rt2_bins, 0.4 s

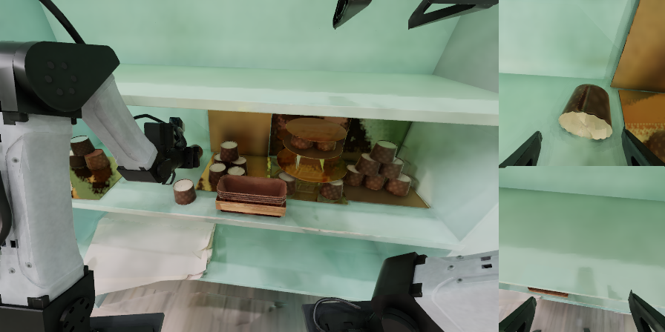R 194 -176 418, 83 -2 -55, -2 -100 2, 92. L 495 166 55, 92 -11 -39, -10 -99 3, 74. Camera -94 -4 402, 82 -6 -56, -6 -100 2

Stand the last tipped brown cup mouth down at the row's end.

0 128 128 128 128 128 128 0 134 127 121 126 130 129 48
